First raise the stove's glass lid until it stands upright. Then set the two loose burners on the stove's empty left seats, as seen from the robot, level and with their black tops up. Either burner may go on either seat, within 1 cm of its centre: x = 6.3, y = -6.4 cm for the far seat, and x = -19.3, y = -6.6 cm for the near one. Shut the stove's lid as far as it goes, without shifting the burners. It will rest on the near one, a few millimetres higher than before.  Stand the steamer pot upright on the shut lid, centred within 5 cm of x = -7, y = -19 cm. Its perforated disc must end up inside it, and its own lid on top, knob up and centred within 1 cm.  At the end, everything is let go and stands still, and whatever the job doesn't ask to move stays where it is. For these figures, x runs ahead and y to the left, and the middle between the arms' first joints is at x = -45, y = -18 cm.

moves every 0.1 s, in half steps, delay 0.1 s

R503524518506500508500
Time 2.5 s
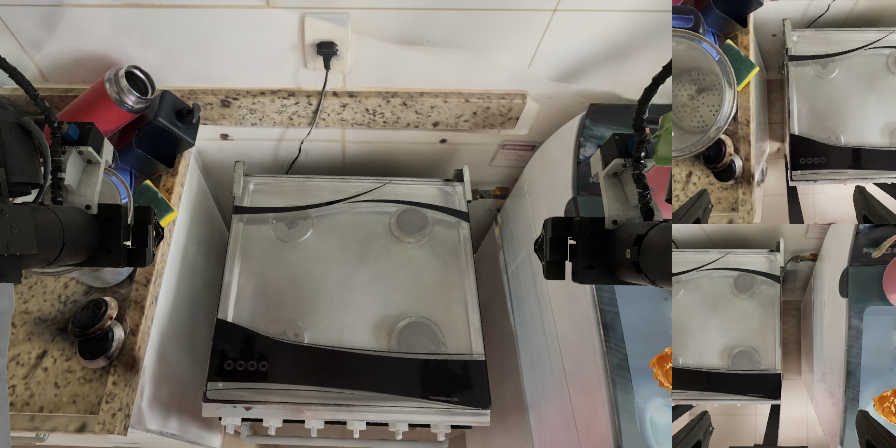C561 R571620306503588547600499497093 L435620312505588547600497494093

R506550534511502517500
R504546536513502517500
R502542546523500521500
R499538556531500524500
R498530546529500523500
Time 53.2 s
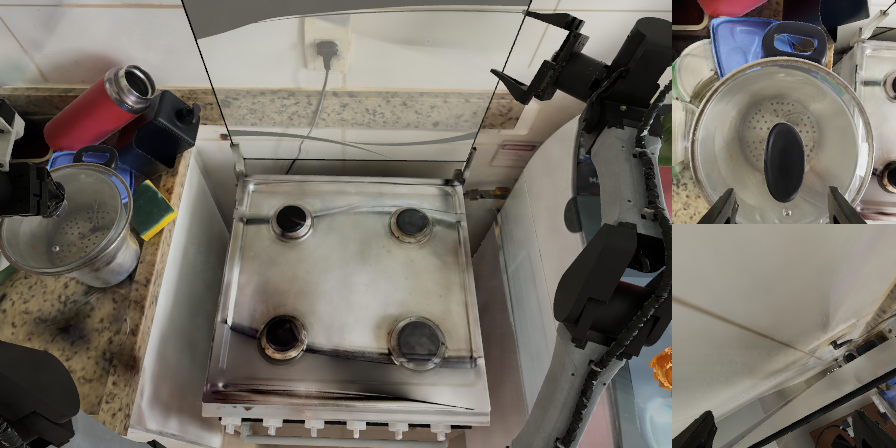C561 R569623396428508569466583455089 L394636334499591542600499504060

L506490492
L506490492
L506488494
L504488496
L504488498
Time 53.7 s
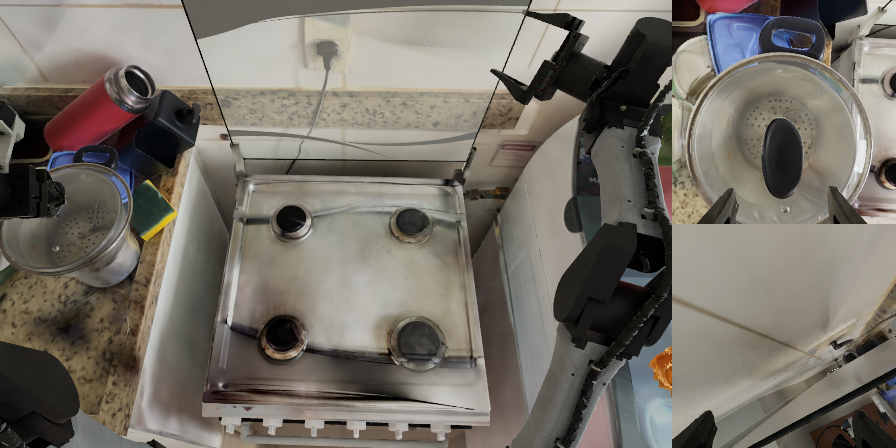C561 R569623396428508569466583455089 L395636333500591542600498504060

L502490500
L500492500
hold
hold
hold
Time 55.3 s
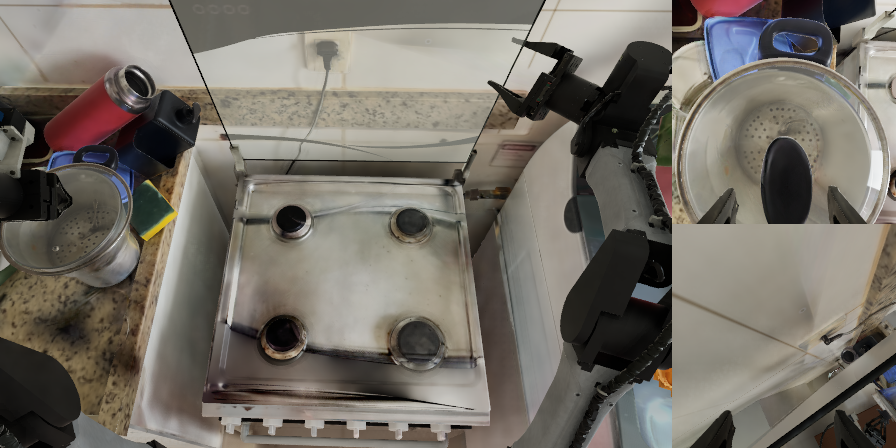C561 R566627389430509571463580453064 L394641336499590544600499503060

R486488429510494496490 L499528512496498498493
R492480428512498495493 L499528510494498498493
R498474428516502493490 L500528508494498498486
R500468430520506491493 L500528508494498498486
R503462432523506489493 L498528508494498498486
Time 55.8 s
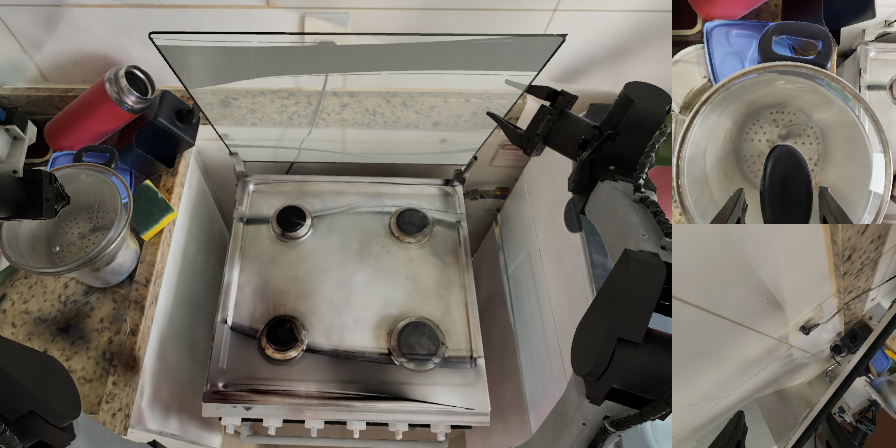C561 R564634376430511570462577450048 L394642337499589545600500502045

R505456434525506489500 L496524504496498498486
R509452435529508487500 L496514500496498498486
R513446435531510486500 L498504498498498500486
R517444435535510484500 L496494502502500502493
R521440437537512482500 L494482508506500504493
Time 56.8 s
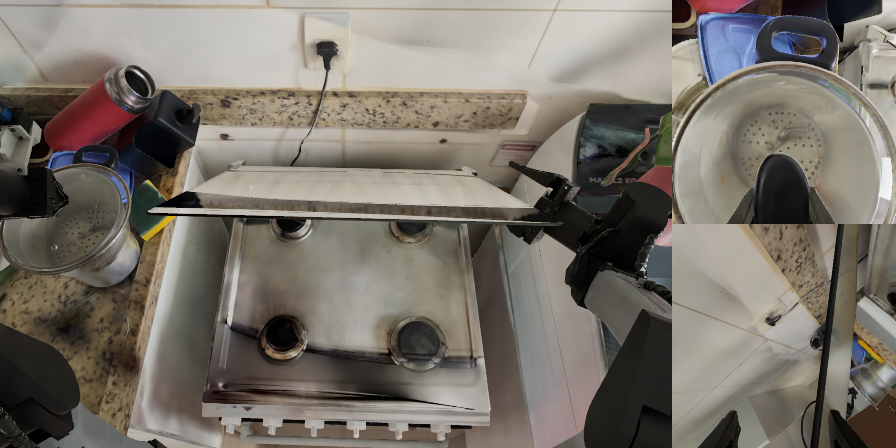C561 R565649347433513573458574447062 L393643338500591542600498503033

R528406453568506459510 L510416503516502507490
R524402453574504450514 L522428497514502507490
R520398453579500444508 L530428494514502507490
R516398453583496440512 L534414494518504509490
R510400453585492438508 L536402492523504511490
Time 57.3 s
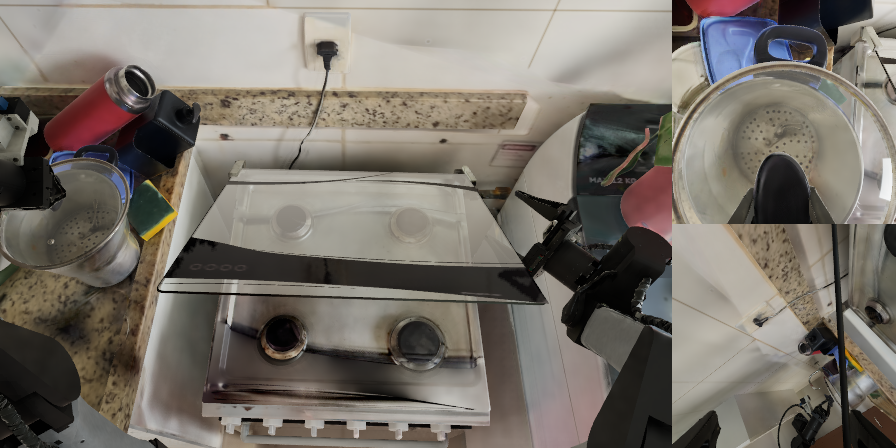C561 R566657337436514576463581454086 L395640338500592540600498503033

R506410454585490436505 L541392486527502513490
R502420452583488436500 L547386482529502515490
R500428454579486440500 L555390477529502515490
R498434458575482442500 L559406475525502513490
R496440462566478451500 L561420473523502511490
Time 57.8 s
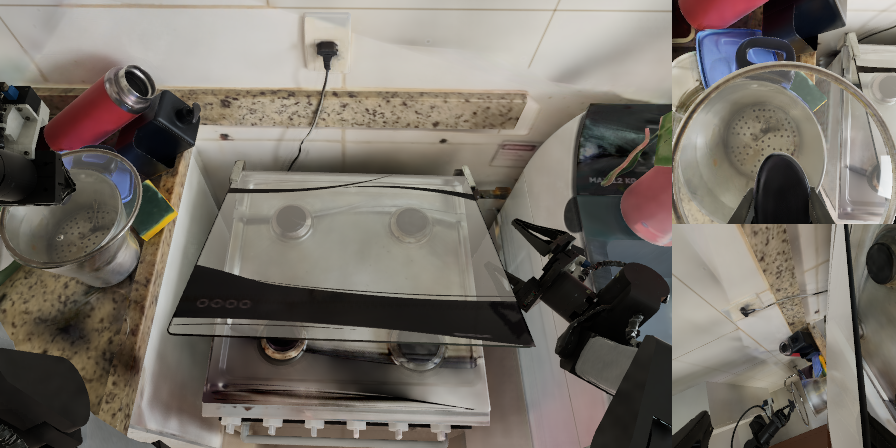C561 R566664328437513577479592467094 L404632336498590543600501501033

R496448464558476459500 L559426471522502509490
R494456466541472476500 L561430469522500509490
R490468466526470491500 L562428467524500509490
R482474465531470484500 L564434467526498509490
R474476463541470478500 L564440467528498507490
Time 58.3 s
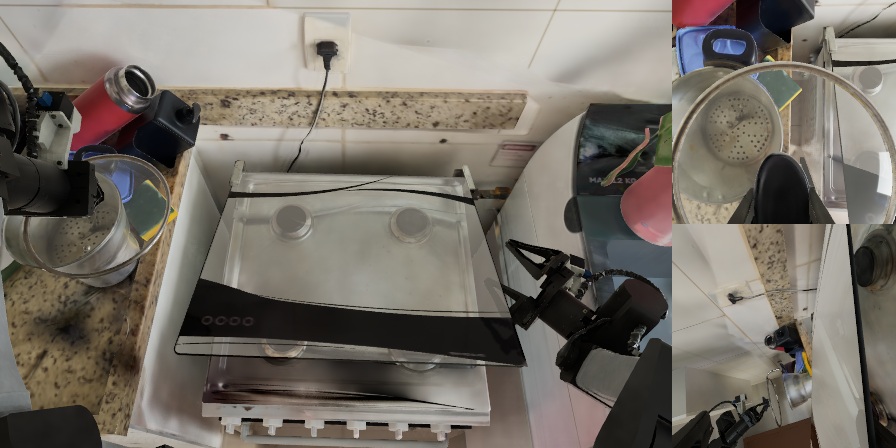C561 R565669322435515574489595471094 L417629330498590544600503499033

R468478464550470467500 L563448469528498507490
R462484462554470463500 L563452475528496505490
R458492464556470457500 L561462479528494503490
R456496468558470453500 L561472483528494501490
R457502474556472451500 L559482485526492499490
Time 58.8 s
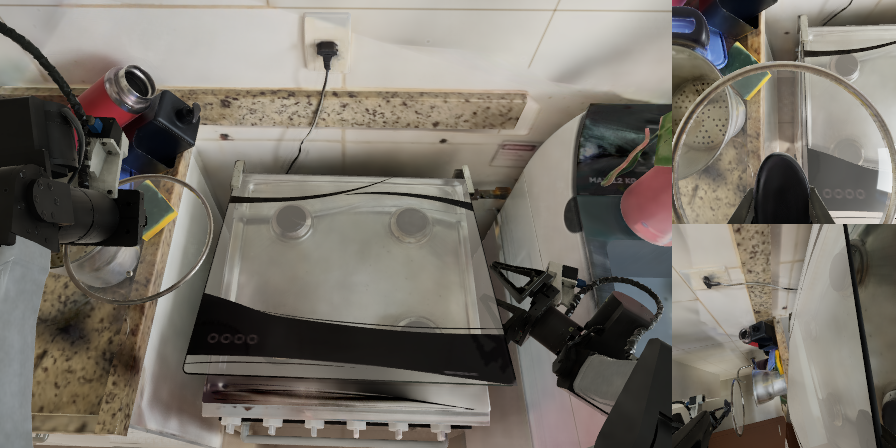C561 R562677317435522573511597480094 L433631321499590544600503497033

R457506480554472451500 L557486487526490497490
R461486488548474466500 L534472500526490497490
R460484492547472470500 L530476504526490497490
R458486494549470470500 L534486508526490497490
R460476496545470476500 L526484507526490499490
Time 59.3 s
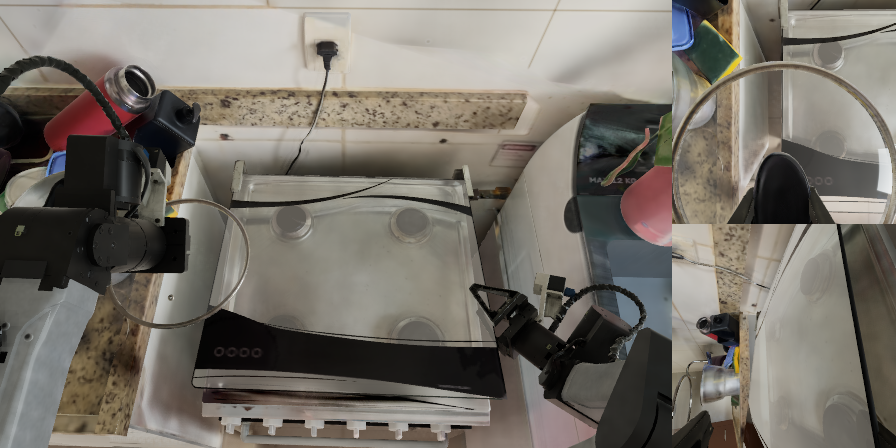C561 R560688313441533573537592488094 L445638316499590543600501498033

R458476498545468476500 L536492504524492495490
R456474498547466476500 L537496510524488495490
R456468500547466480500 L527486513526490497490
R456468500545466482500 L531496512524490495490
R454464502545464484500 L531502514524488495490
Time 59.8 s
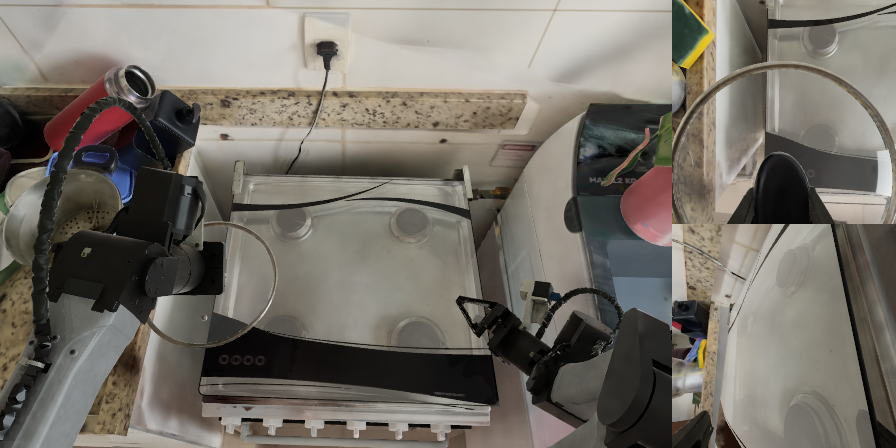C561 R558697312445542572553584491094 L453648312500592540600501499033

R454458502544464490500 L525496515526488495490
R460464504538468492500 L531504514524490495490
R466466504534474494500 L529508517526488495490
R466462506532474496500 L525500519526488495490
R472468503526480497500 L525506517526488495490
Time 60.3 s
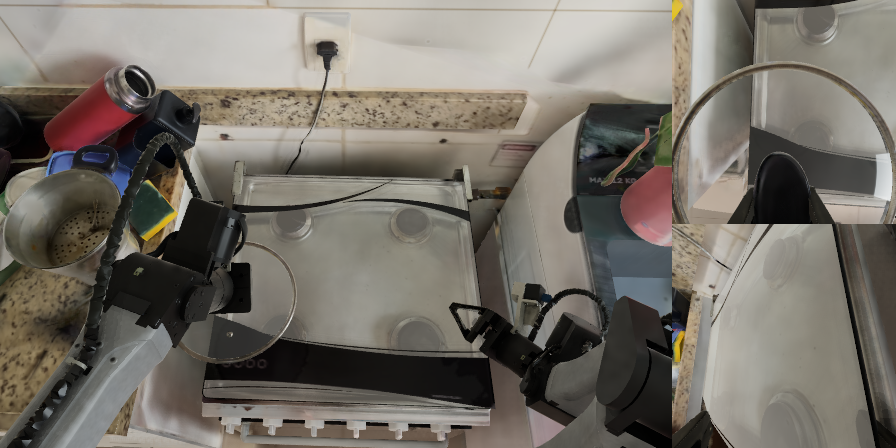C561 R558702312447547571561579493094 L460660309498593538600501503033

R478476503520484497500 L523512519526488495490
R480478503518484497500 L521508521526488495490
R490484503514490495500 L519516519526488495490
R500490500510496494500 L521520521526488495490
R502492500508496496500 L519518523526490495490
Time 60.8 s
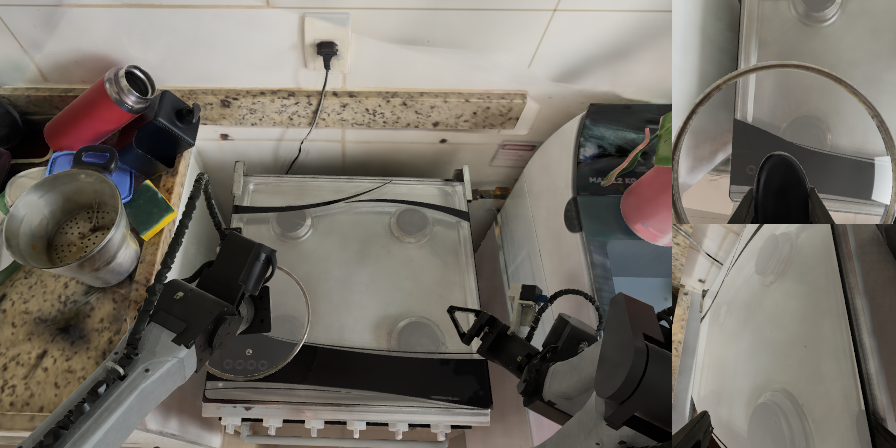C561 R558704311449550570566575494094 L464672305497592538600501506033

R512496493506498496500 L517524521524490495490
R521498487502496494500 L517530523526488495490
R523500485500496494500 L517522523524490495490
R531498476497498488500 L515528523524490495490
R533496470497498484500 L513532529526490495490
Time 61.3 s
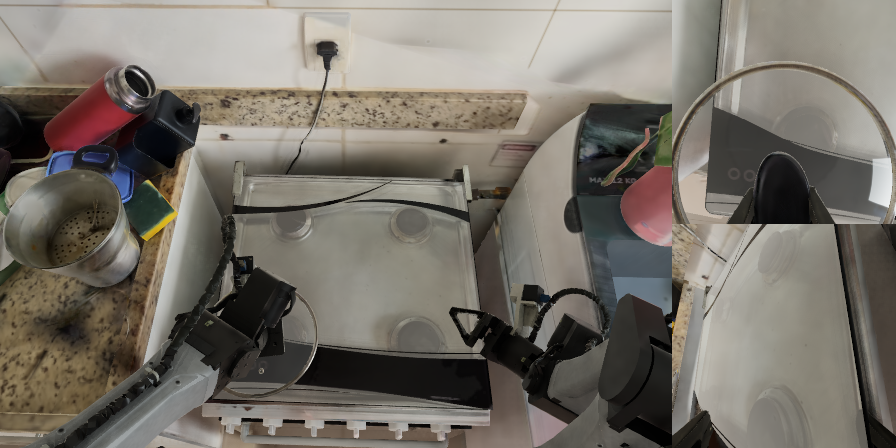C561 R559703311448549569566575497093 L466686301496592539600501509033

R525496471495498486500 L512520533526492495490
R508480470496494494500 L510514536524494497490
R500466468494494500500 L512506543524494495490
R499468474496496502500 L512492545524496495490
R493464480496496504500 L510488538520496497490
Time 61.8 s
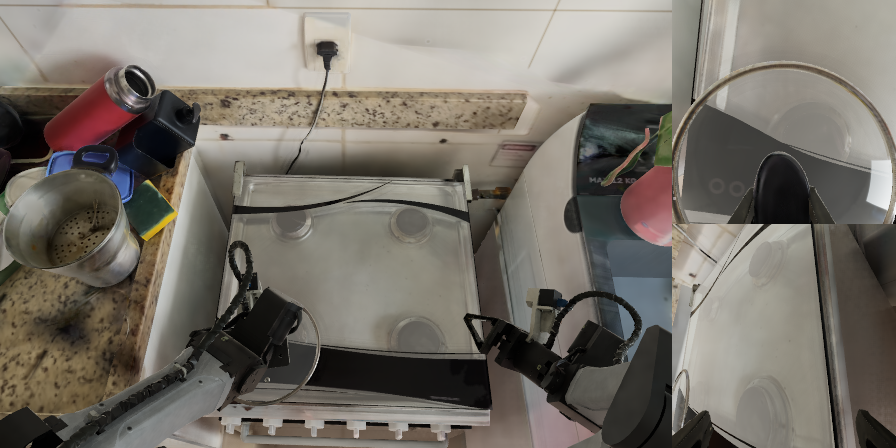C561 R565699307453554570573568496093 L467696300495592540599500512033

R485468483492496508500 L508484534518498497490
R487462487494496508500 L503488528516498499490
R492462492496498508500 L503488522514498499490
R490472491496498508500 L501490518510498499490
R487478489497498510500 L503490516508498500490
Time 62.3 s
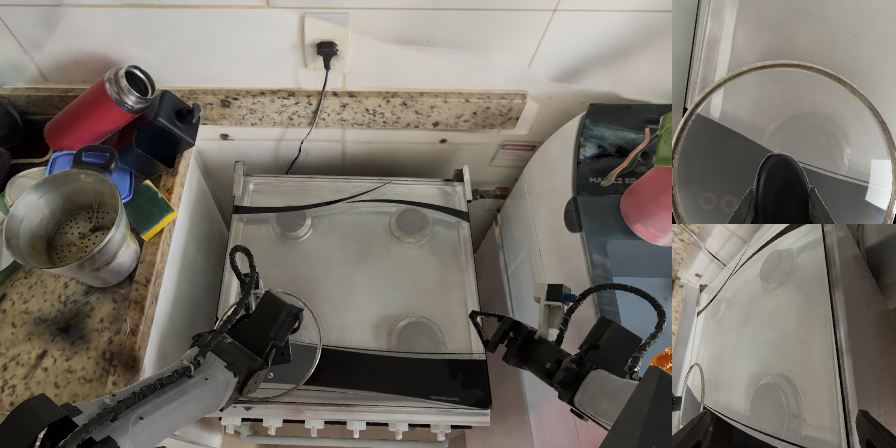C561 R565693306453555569574567497093 L467698302495590543599499512033

R490482491496498508500 L501494510506500500490
R494484494498498506500 L500498506504500500490
R494486496 L500502500500500500490
R494488496 L500504498
R496490498
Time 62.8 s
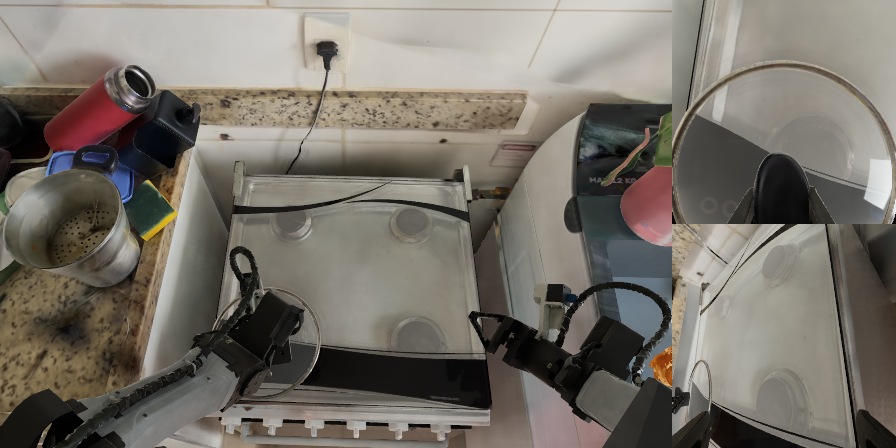C561 R564692305452555568573569495093 L467698302494589545599500513033

R496490498 L502500496
R496490498 L504500496
R496490500 L502500496
R496492500 L502500496
R498496500 L502500496
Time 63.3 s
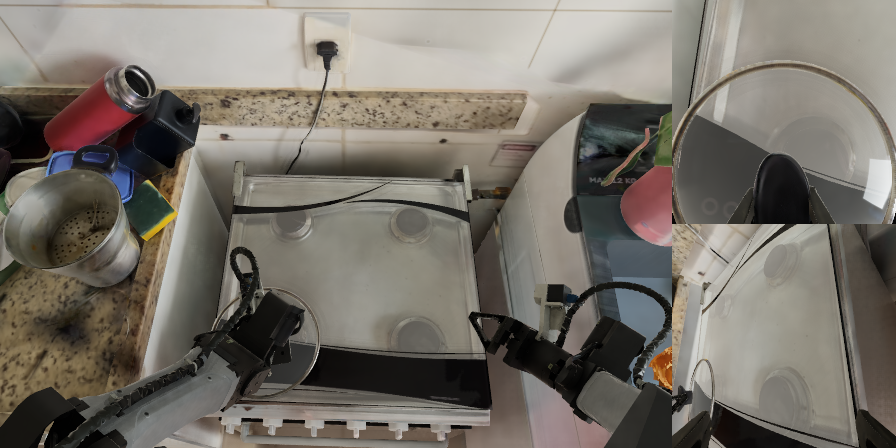C561 R564691305451555568572569495093 L467698302493589545599501513033

hold
hold
hold
hold
hold
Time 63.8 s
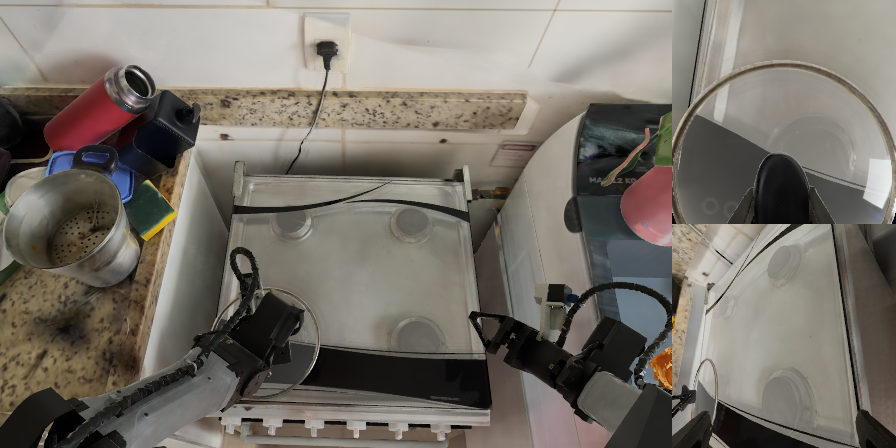C561 R564690305451554568572570496093 L467698302493589545599501513033

hold
hold
L502500500500500498528
L502500500500500498528
L498498504502500502518
L496494508
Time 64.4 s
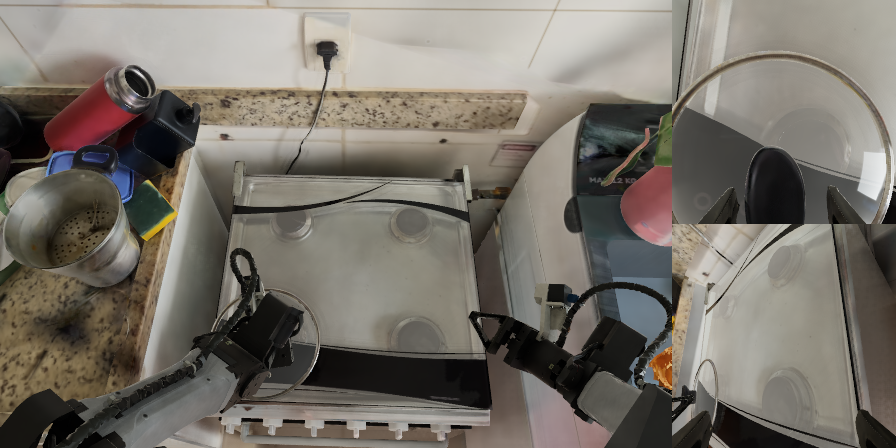C561 R564690305451554568572570497093 L468699301497591542599498512059

L494494508504500506500
L494494508504500506500
L492468508504498506500
L494444508
L483412515502504506500
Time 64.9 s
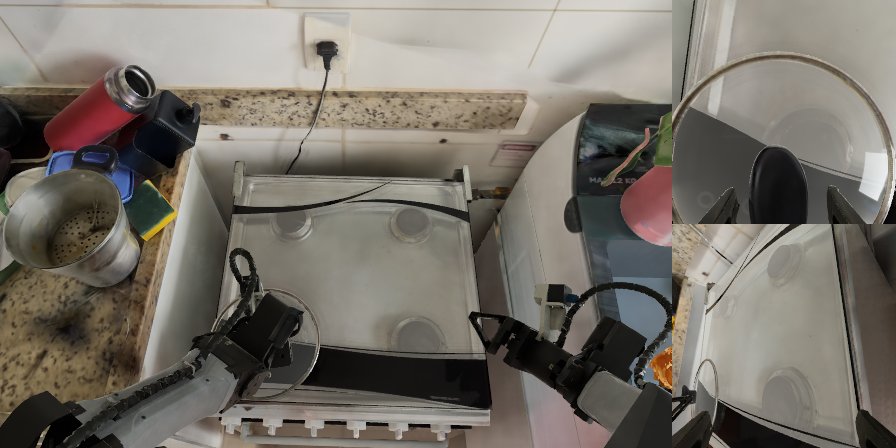C561 R564691305450554568571570496093 L467698301496590543599499512059

L469398520500510508500
L447410515495518514493
L434428507487526521493
L432444501483532523486
L436446501483536521487
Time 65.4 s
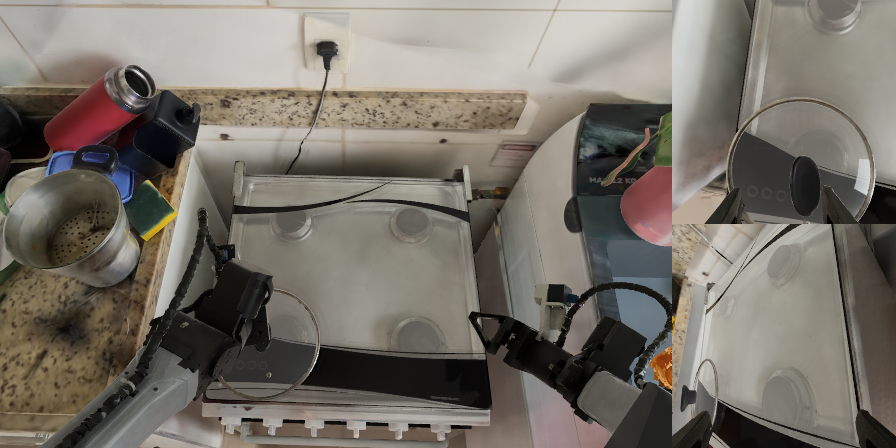C561 R564691305450554568571570496093 L459679306493588546599503510051

L440438503485538517492
L442430505485540515500
L444420509485540513500
L444414509483542511500
L445414513481542511500
